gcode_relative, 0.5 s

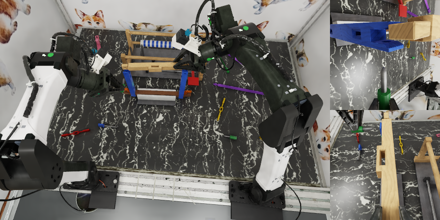R 378 23 252, -7 83 -55, 100 7 -1, 18. L 289 210 216, 21 -69 -69, -1 -71 70, 12. Camera -33 35 801, 40 3 -92, 8 -100 1

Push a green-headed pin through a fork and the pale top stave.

T1 G91 G1 X-1.1 Y-0.3 Z-2.1 A-0.9 B0.2 C-0.2 S0.0
T2 G91 G1 X0.0 Y0.0 Z0.0 A0.0 B0.0 C0.0 S0.0
